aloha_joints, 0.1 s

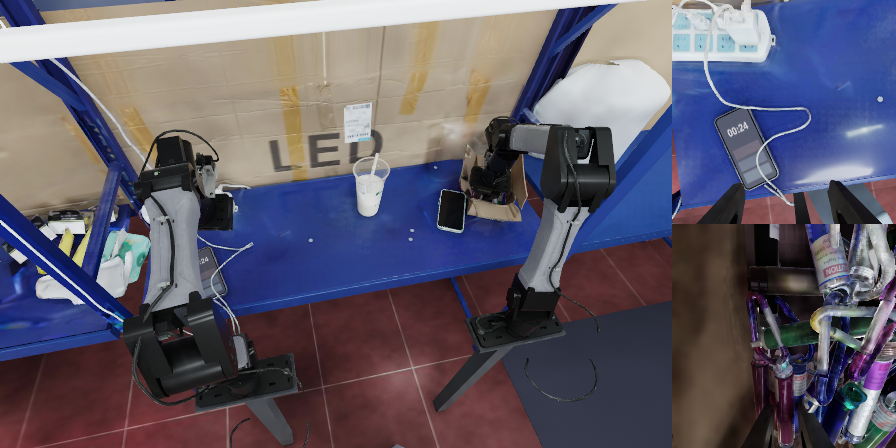R joints -12 110 76 -48 0 13, 368 -384 32, 12 -1 -99, -43 -90 -4, 19. L joints 5 69 71 -65 7 12, 278 321 212, 45 -6 -89, -14 -99 -1, 59. Camera -248 159 815, 61 -12 -79, -19 -98 -1
[0.094, 1.202, 1.237, -1.132, 0.117, 0.214, 0.64, -0.216, 1.912, 1.319, -0.843, -0.008, 0.229, 0.20]

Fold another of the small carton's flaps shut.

[0.094, 1.202, 1.237, -1.132, 0.117, 0.214, 0.65, -0.216, 1.901, 1.335, -0.867, -0.008, 0.229, 0.20]
